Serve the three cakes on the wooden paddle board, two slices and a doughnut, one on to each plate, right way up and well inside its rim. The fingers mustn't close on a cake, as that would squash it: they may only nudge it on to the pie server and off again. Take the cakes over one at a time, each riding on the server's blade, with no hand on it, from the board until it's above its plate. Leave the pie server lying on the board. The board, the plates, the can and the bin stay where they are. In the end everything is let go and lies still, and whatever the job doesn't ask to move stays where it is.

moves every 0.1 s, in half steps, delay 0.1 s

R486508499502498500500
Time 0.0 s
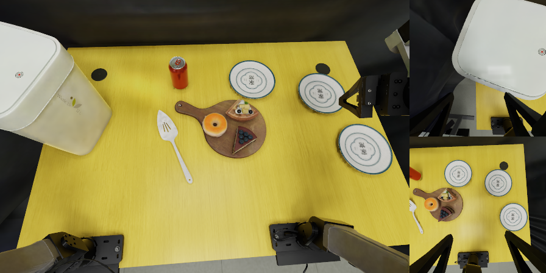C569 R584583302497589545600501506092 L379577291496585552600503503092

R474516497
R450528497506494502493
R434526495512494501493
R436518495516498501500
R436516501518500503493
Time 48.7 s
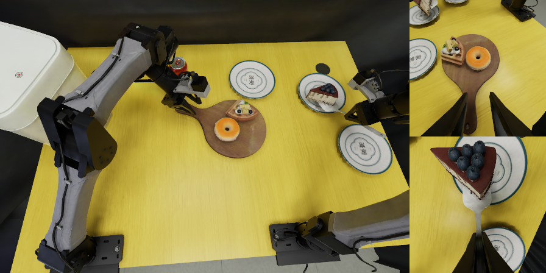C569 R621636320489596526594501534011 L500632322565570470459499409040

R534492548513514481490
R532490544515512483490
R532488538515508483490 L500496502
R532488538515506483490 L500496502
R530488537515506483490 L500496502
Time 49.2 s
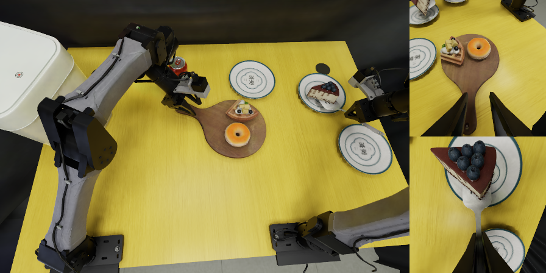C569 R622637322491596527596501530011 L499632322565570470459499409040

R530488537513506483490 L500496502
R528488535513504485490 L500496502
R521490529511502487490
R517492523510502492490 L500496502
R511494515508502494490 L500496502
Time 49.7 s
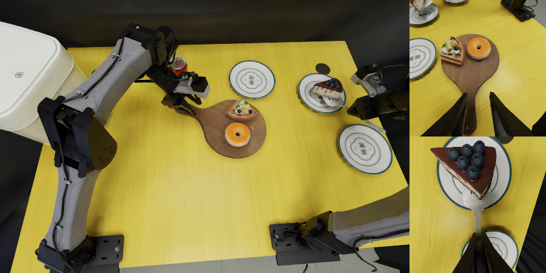C569 R625636325497595530596494527011 L499632322565570470459499409040

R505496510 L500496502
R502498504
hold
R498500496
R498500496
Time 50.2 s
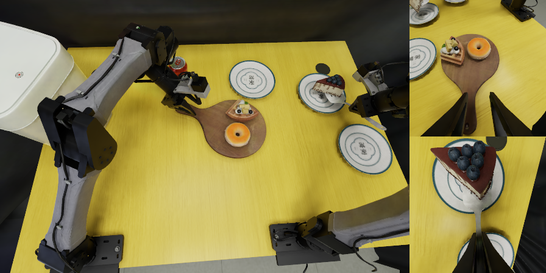C569 R626635327500594533596491526011 L499632322565570470459499409040

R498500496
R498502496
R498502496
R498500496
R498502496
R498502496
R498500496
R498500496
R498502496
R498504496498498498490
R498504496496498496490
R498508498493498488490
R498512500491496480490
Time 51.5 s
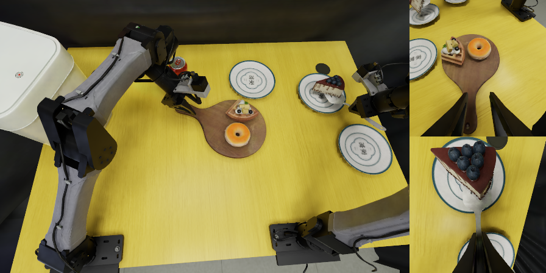C569 R626636326500595532596491527011 L500632322565570470459499409040

R498514500489496475490
R502512502491496472490
R508504504494498468490
R510496503496498466490
R514490501498496466490
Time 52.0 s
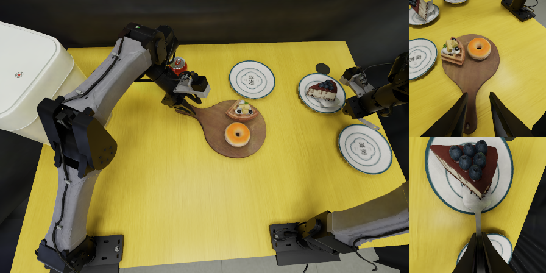C569 R624639327510596527593481531011 L500632322565570470459499409040

R516488497498498468490
R524490491499498474490
R531490488497498478490
R541490486497498482490
R545490482497500484490
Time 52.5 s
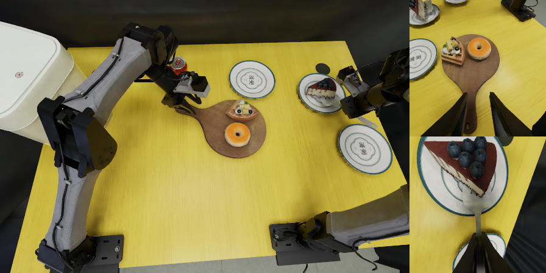C569 R624639328520594528590471533011 L500632322565570470459499409040

R549488481497498484490
R557484479497500484490
R563474477495500488490
R567464479496500492490
R571450480496502502490
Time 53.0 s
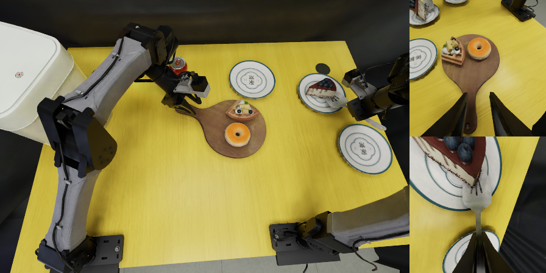C569 R631638325524593527589468533011 L500632322565570470459499409040

R569442484497502510490
R549458485495500516490
R525486481489498521490
R499510478485494519490
R489518481487494515490
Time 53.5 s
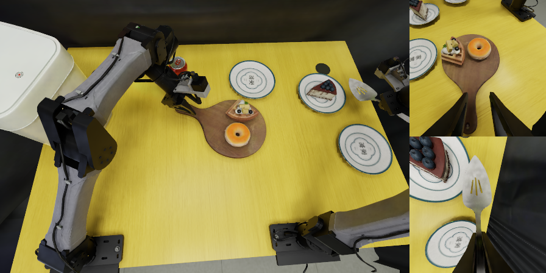C569 R644627325524593529591468528011 L500632322565570470459499409040

R489514485491494510490
R495510490492494508490
R497510490492496506490
R500508492492496506490
R502506494494498504490
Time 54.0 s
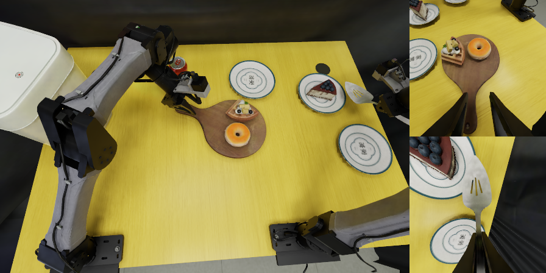C569 R642628323519594526591473530011 L500632322565570470459499409040

R502504496
hold
hold
hold
hold
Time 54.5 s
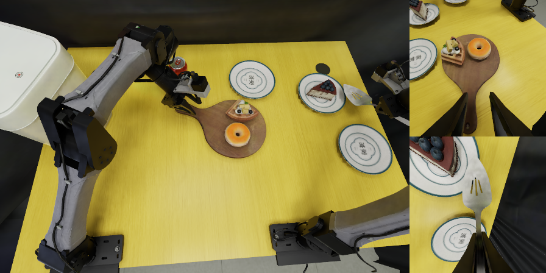C569 R642629322518595524591475532011 L500632322565570470459499409040

hold
R500490496500494500490
R498480492500488502490
R491458482498476504490
R483440473496466506490
R470430467497456510490 L510500492500494500500
